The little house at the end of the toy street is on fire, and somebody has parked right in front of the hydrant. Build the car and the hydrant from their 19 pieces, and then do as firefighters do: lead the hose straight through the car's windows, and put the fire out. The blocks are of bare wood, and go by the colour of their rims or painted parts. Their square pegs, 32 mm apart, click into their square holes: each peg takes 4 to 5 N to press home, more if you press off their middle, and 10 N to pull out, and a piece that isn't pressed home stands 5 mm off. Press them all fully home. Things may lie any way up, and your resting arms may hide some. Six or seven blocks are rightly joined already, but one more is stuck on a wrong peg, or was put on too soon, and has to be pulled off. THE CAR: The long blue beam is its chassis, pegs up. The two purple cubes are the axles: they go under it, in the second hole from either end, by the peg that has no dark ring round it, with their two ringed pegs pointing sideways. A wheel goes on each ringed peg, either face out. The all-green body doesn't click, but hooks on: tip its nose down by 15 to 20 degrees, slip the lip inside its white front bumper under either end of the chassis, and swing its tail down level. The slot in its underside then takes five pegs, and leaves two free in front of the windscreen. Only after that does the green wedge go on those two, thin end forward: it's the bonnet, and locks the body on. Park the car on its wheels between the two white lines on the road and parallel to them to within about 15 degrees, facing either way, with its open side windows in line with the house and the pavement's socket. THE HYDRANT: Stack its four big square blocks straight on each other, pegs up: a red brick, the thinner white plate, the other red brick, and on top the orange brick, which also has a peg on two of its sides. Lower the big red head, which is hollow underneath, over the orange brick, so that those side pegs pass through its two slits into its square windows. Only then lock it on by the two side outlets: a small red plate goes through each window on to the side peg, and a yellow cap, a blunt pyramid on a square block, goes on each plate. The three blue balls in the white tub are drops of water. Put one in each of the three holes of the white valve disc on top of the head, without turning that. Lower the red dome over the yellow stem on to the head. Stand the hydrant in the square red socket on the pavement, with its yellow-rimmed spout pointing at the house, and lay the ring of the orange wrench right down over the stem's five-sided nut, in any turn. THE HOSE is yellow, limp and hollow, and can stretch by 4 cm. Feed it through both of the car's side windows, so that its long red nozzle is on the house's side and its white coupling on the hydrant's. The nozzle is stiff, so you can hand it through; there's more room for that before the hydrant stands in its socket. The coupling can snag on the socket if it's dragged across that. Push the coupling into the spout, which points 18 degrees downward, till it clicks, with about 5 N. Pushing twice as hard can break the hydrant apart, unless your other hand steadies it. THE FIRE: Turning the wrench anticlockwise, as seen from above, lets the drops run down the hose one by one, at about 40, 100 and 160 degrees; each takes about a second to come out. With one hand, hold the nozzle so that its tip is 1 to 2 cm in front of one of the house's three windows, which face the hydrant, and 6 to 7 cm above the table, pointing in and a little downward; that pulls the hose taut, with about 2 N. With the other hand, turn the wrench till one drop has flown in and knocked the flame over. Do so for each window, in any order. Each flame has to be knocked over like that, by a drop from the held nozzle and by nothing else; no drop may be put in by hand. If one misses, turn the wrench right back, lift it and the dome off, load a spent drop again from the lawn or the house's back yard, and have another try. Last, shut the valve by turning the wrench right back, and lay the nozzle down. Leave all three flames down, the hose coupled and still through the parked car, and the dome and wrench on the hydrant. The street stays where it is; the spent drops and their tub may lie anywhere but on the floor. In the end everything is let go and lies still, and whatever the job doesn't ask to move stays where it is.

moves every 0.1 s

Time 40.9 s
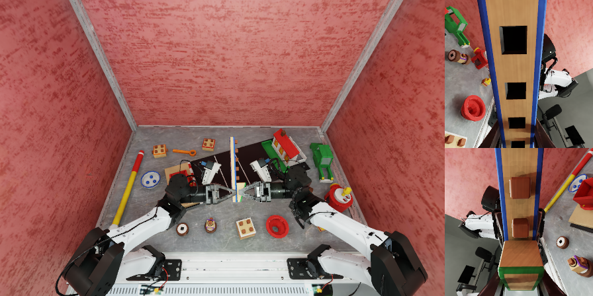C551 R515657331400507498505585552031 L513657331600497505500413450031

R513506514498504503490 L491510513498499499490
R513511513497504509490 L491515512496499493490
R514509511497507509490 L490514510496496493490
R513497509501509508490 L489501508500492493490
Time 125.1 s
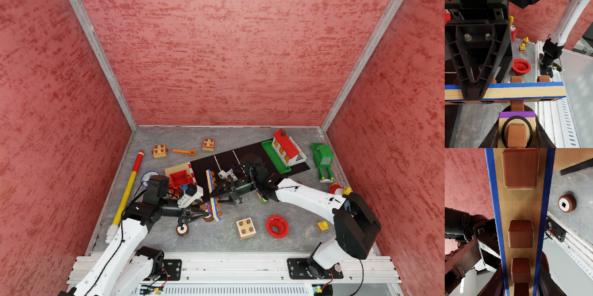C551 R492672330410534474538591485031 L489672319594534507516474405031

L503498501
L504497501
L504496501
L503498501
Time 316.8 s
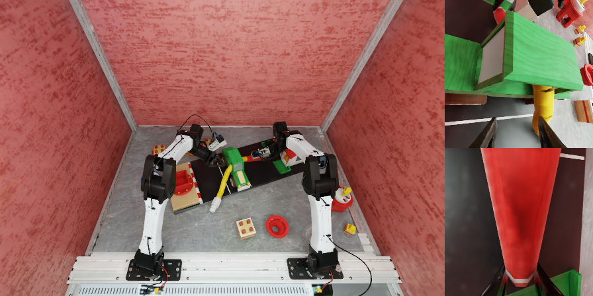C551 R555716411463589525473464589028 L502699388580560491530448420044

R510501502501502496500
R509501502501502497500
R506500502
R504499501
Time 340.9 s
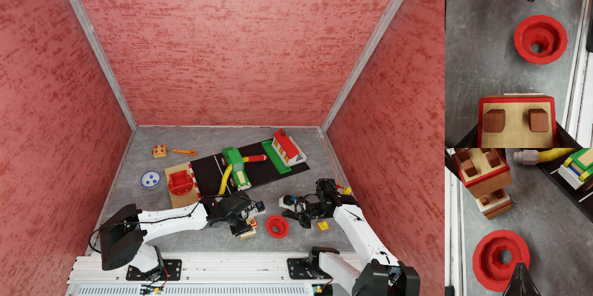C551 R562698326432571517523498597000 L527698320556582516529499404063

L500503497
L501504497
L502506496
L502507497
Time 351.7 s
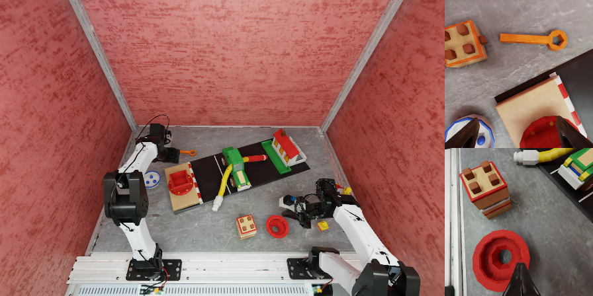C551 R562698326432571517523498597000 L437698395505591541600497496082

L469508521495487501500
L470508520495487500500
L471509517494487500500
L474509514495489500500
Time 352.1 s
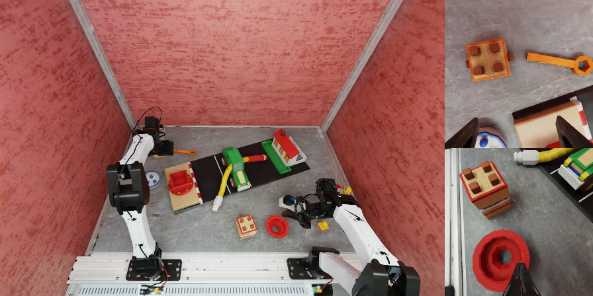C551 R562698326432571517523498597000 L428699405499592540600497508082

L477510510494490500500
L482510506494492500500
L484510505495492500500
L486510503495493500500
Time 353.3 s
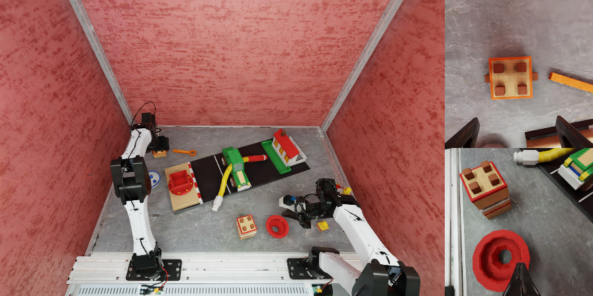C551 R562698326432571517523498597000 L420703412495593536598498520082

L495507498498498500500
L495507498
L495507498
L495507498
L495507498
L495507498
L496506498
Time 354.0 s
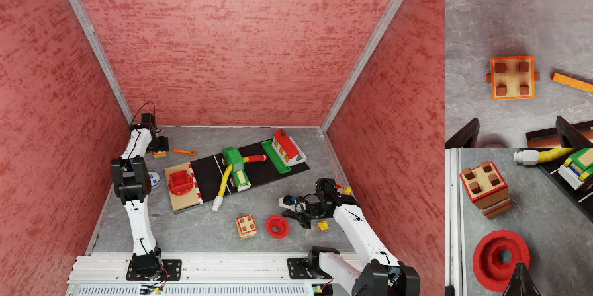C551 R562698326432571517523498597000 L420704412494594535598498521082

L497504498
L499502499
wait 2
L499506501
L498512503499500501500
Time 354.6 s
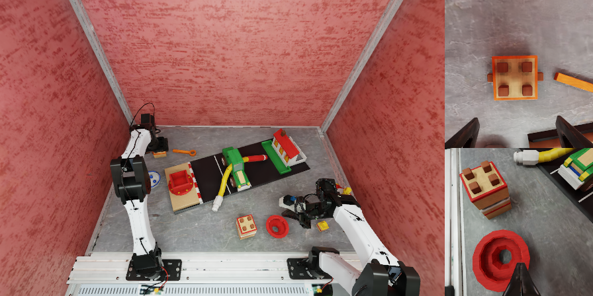C551 R562698326432571517523498597000 L419705411494594534598499521082

L497520507
L496523510
L497517509
L497512510
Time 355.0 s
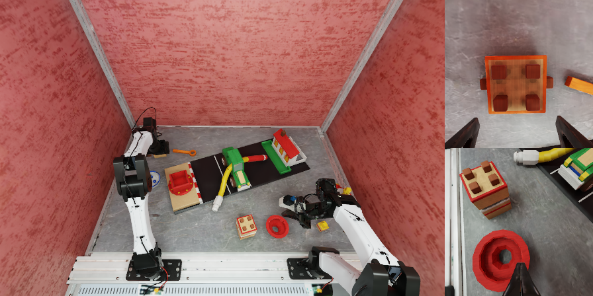C551 R562698326432571517523498597000 L418712412494595531598499522082

L498508510503500501500
L498509509503500501500
L499511508
L499510507
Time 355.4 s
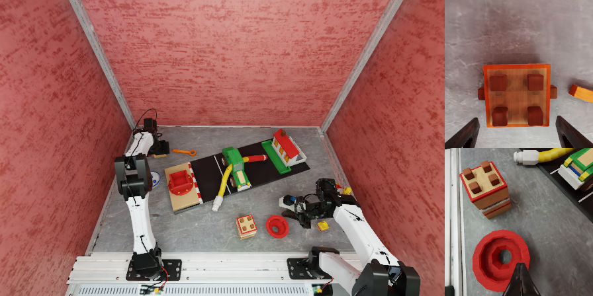C551 R562698326432571517523498597000 L418715415493594533598500522082

L499510506
L500508504
L500508504
L500508504
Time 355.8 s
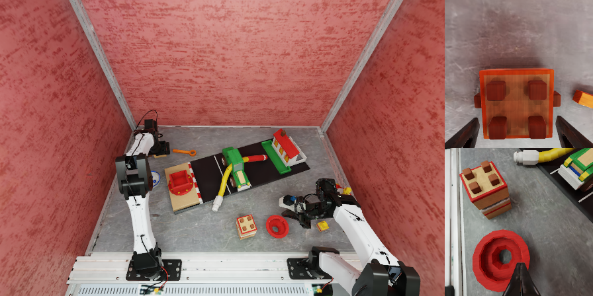C551 R562698326432571517523498597000 L417717416493594533598500522082

L500507504
L500506503
L500503502
L500501502
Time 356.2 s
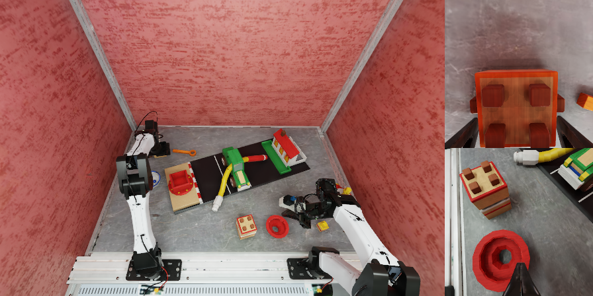C551 R562698326432571517523498597000 L417719416493594533598500522082

L500500502
L500500502
hold
hold
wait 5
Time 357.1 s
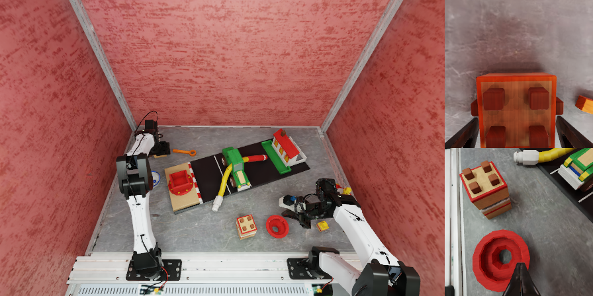C551 R562698326432571517523498597000 L417718417493594534598500522082

L500501499500500500460
L500502498499500500460
L501502498499500500460
L500501498499500500460
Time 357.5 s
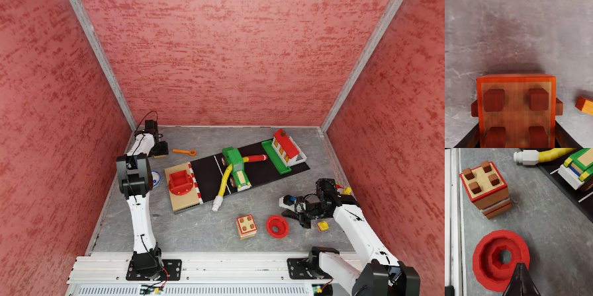C551 R562698326432571517523498597000 L417718417493594534598500522063

L500501498499500500460
L500501498
L501502498
L500501498
L500502498
L500501498
L500501498
L500501498
L501502498
L501502498
L500501498
L500502498
L501502498
L500501498
L500501498
L500501498
L500501498
L501501498
L501501498
L500501498
L500502498
L501501498
L500502498
L500501498
L500501498
L500502498
L501501498
R500493500 L501488498
R500485500 L501475497
R500482500 L509467489
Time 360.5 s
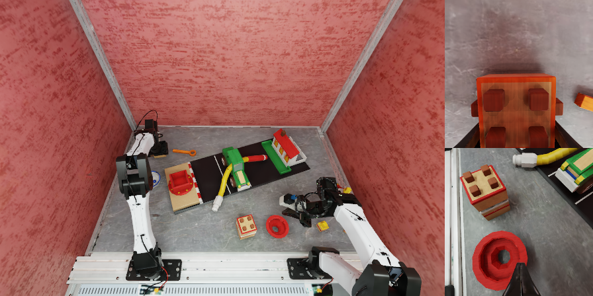C551 R562695328432571518523497597000 L417717416493594532598500522063

R500483497 L518461484
R500489494 L522461480
R500492494497500500500 L529458476503499500490
R500493495 L534458476505499500490
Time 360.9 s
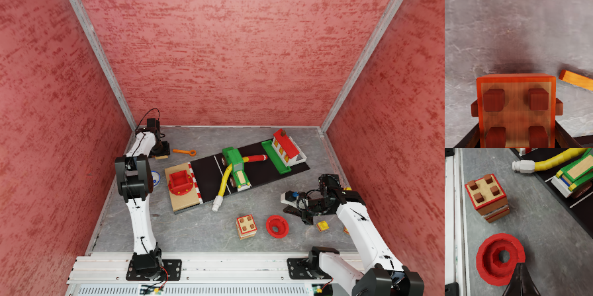C551 R562691328432571519523497597000 L422712410493595530597501523063

R500492496 L535462473505499500490
R500495496 L525469484505499500490
R500497496 L523470485506498500490
R500500496 L525471483505498500490
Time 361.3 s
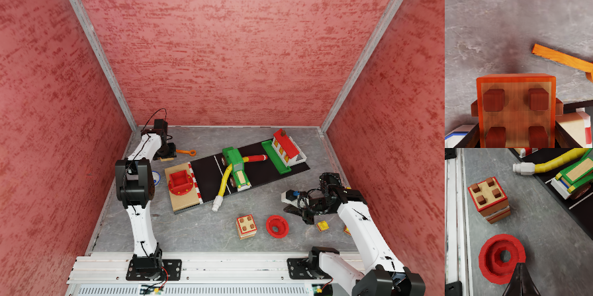C551 R562689327432571518523497597000 L432706402493595530597501522063

R500500497 L529470474504498500490
R500500497 L524470482505499500490
R500500498 L525469481505499499490
R500500498 L525471478504498500490
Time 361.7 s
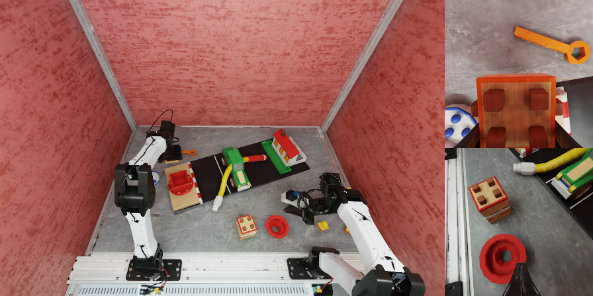C551 R562689327432571518523498597000 L440702397493595531598500522063

R500500498 L528472471503497500490
R500500498 L522475477503498500490
R500500498 L524474477504498499490
R500500498 L524475475503497500490
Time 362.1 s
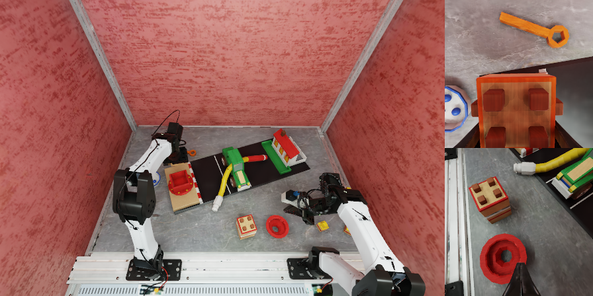C551 R562689327432571517523498597000 L449697389493595532597500523063

L527474469502497500490
L522477475502498500490
L521476474503498500490
L521477472502497500490
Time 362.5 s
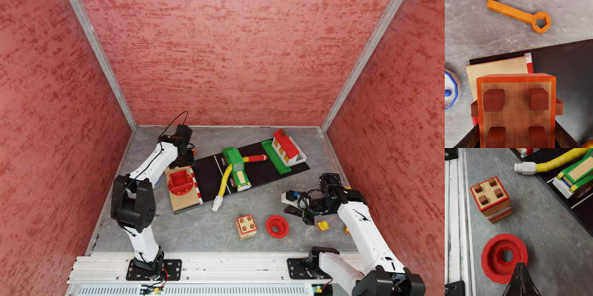C551 R562689327432571517523498597000 L457693383493594532597499523063

L525477467502497500490
L520479474502498500490
L520480473502497500490
L520481471501496500490
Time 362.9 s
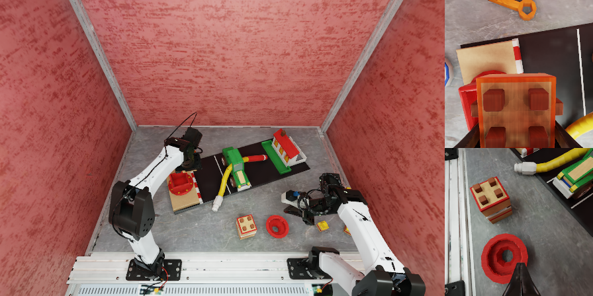C551 R562689327432571517523498597000 L465689376493594533597499523063

L524481466501496501490
L519483472
L518484472502497500490
L518485471502496500490
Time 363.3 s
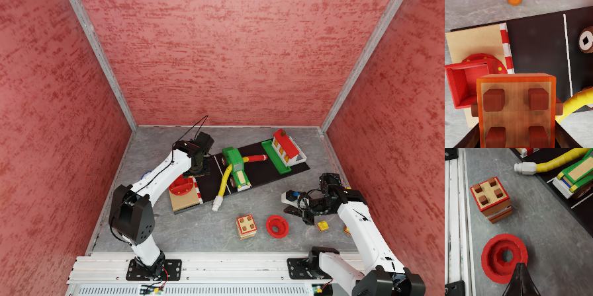C551 R562689327432571517523498597000 L474687368493594532597499524063

L522485466502496500490
L517486472502497500490
L516488472502496500490
L516490471502495501490
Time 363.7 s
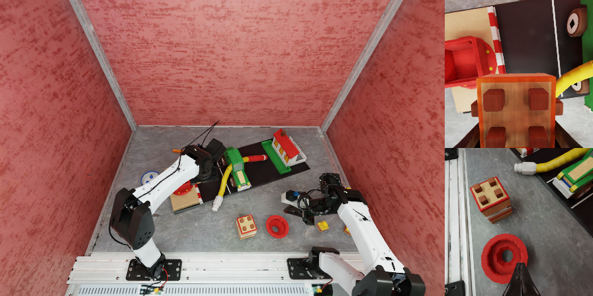C551 R562689327432571517523498597000 L483685360492594532597499525063

L521490467502496501490
L516490473502497500490
L515490475502496500490
L516490475502495500490
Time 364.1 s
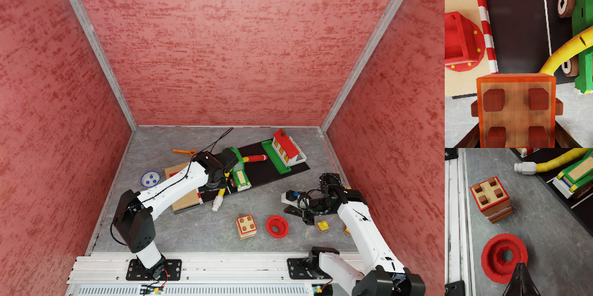C551 R562689327432571517523498597000 L491685351492594532597499525063

L522490470502496501490
L518490476502497500490
L518491478502496501490
L518493477502495501490
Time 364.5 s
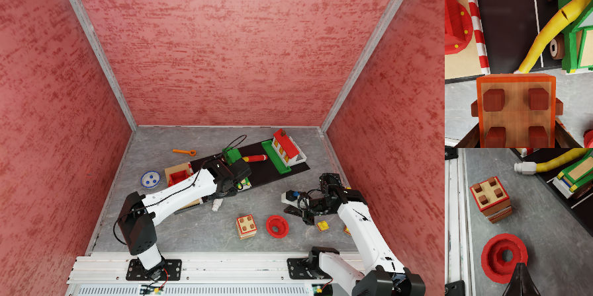C551 R562689327432572517523498597000 L500684343493594533597498526063

L524493473502496502490
L518494477502497501490
L516494478502496502490
L516493477502496502490
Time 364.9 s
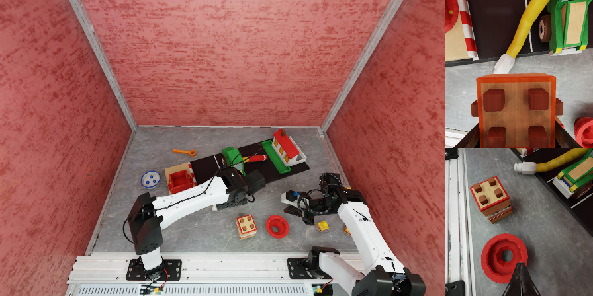C551 R562689327432572517523498597000 L509684336493594533596497526063

L520492475502496502490
L524493471501497502490
L523494470501496502490
L515494477501496503490
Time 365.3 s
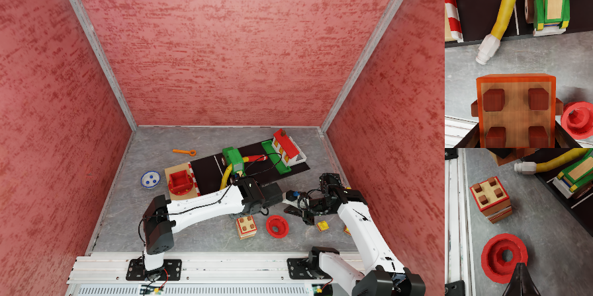C551 R562689327432572517523498597000 L520684327494594533596496527063

L511495478502497503490
L508495481502497503490
L507494483502497503490
L506497485502498503490
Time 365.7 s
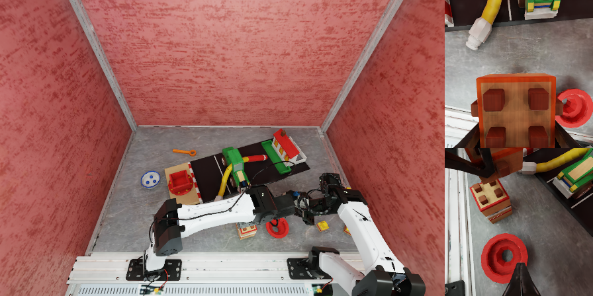C551 R562689327432572517523498597000 L527684321494594533596496529063

L503499488502498504490
L500501490502498504490
L499500492502499503490
L496497495502499503490
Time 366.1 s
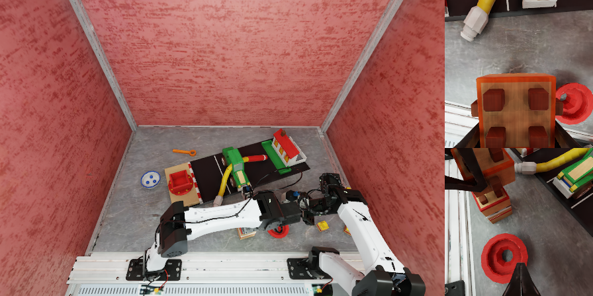C551 R562689327432572517523498597000 L529686318493594533595497530063

L495498496502500503490
L495500497502500503490
L495503497502500503490
L495506497502500503490
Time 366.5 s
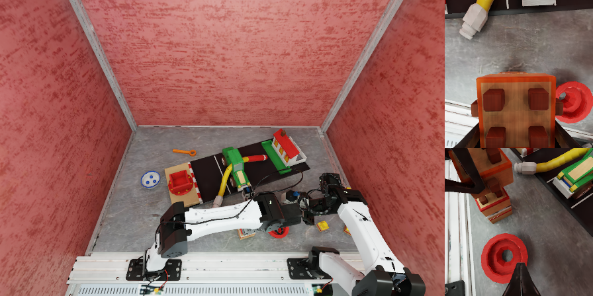C551 R562689327432572517523498597000 L529687317493594533595496530063

L494506497502500504490
L494503498502501504490
L495500499502501503490
L494500499502501503490
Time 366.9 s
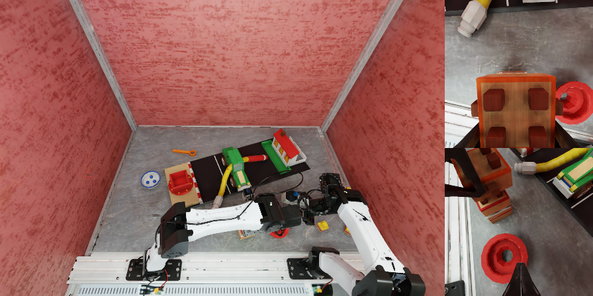C551 R562689327432572517523498597000 L530688316493594533595496531063

L493500499502501503490
L493500499502501504490
L493498499502501504490
L493497499502501503490
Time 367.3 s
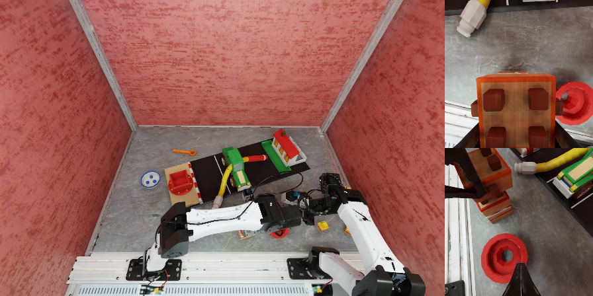C551 R562689327432572517523498597000 L530689316493594533595496531063

L493497499502501503490
L493498499502501503490
L493498499502501504490
L493498499502501504490
L493497499502501504490
L493497499502501504490
L493497499502501504490
L493497499502501504490
L493497499502501504490
L493498499501501503490
L495498499
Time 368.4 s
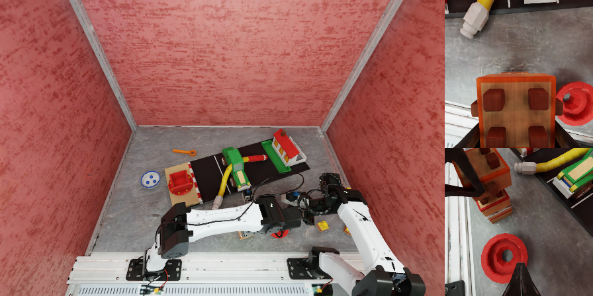C551 R562689327432572517523498597000 L529688316492594534595498530063

L496498500
L497498500
L497499500
L498498500
L498498500
L498498500
L498498500
L496500499
L495502498
L496503497
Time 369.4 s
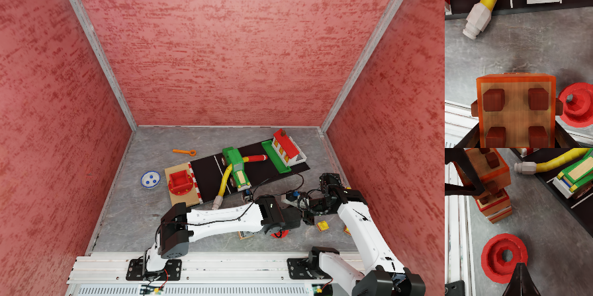C551 R562689327432572517523498597000 L528689316490594534595499530063

L498503496
L501502496
L501504497
L501503498
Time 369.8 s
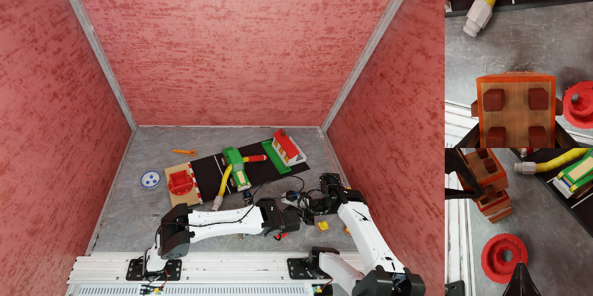C551 R562689327432572517523498597000 L527691315489593534596501529063

L501503498
L502503498
L501503498
L501502499
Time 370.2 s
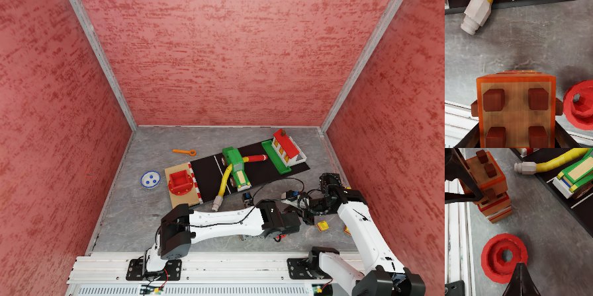C551 R562689327432572517523498597000 L528693314489593534596501529063

L501500499
hold
hold
hold
hold
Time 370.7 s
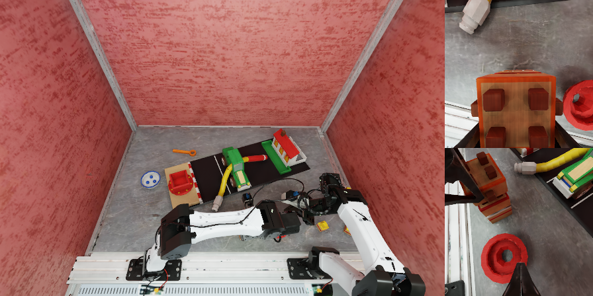C551 R562689327432572517523498597000 L528693314489593534596500529063

hold
L500497500
L500496500
L500496500
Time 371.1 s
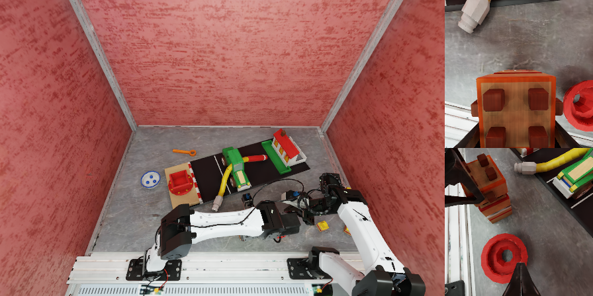C551 R562689327432572517523498597000 L528694314489593534595500530063

L500496500
L499496500
L499496500
L499495500
L500495500
L500495500
L500495500
L500495500
L500495500
L500495500
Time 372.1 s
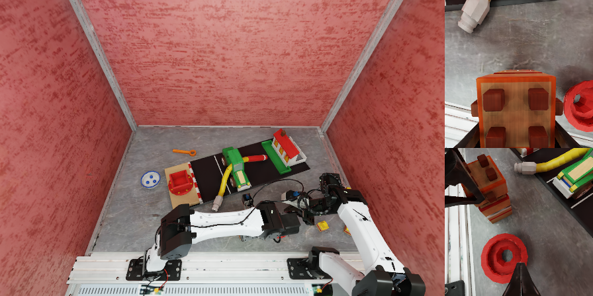C551 R562689327432572517523498597000 L528694314490593534595500530063

L500495500
L500496500
L500498500
hold
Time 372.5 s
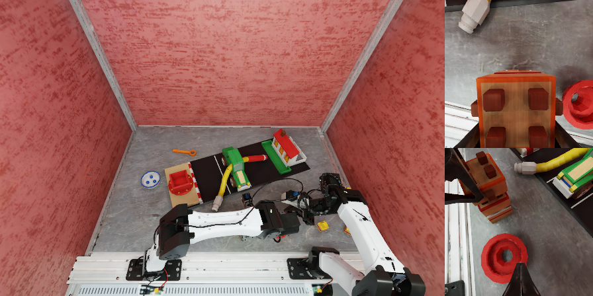C551 R562689327432572517523498597000 L528693314491593534595499530063

hold
L500501500
L501502500
L501503500
L501503500
L500504500
L500505500
L500505500
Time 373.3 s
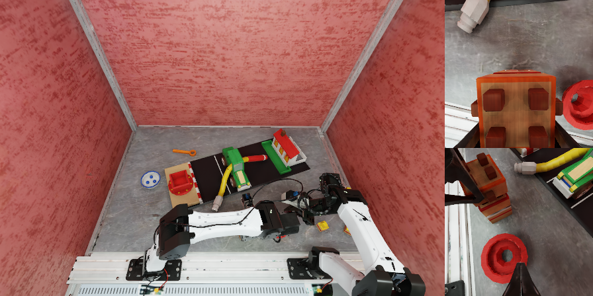C551 R562689327432572517523498597000 L528693314491593534595499530063

L500504500
L500504500
L499505500
L500505499
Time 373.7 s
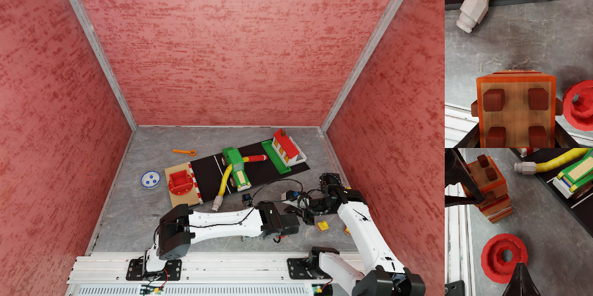C551 R562689327432572517523498597000 L528694314491593534595499530063

L500506499
L500505499
L500506499
L500504500
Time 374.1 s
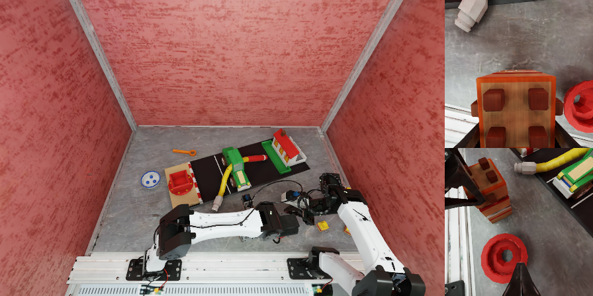C551 R562689327432572517523498597000 L528695314491593535596498530063

L500502501
L500502501
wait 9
L500501499500500500518
L500501499500500500518
